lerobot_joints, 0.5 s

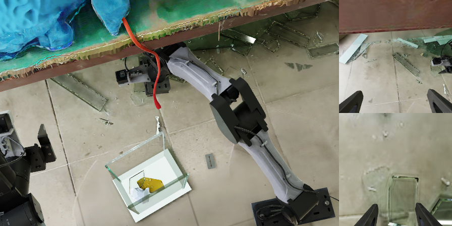R joints 30 150 124 -55 -17 -58, 433 30 20, -3 32 -95, 100 -1 -3, 54. L joints 17 51 65 -49 15 9, 272 322 358, 82 -1 -57, -1 -100 1, 92. Camera 11 53 1321, 24 -5 -97, -20 -98 0
{"right_j1.pos": 30.2, "right_j2.pos": 150.0, "right_j3.pos": 124.3, "right_j4.pos": -55.5, "right_j5.pos": -16.6, "right_j6.pos": -58.2, "right_grip.pos": 59, "left_j1.pos": 17.2, "left_j2.pos": 50.8, "left_j3.pos": 64.8, "left_j4.pos": -49.3, "left_j5.pos": 15.4, "left_j6.pos": 9.4, "left_grip.pos": 100}

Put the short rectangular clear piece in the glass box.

{"right_j1.pos": 30.4, "right_j2.pos": 150.9, "right_j3.pos": 124.0, "right_j4.pos": -53.0, "right_j5.pos": -16.7, "right_j6.pos": -58.3, "right_grip.pos": 60, "left_j1.pos": 17.2, "left_j2.pos": 50.8, "left_j3.pos": 64.8, "left_j4.pos": -49.3, "left_j5.pos": 15.4, "left_j6.pos": 9.4, "left_grip.pos": 100}
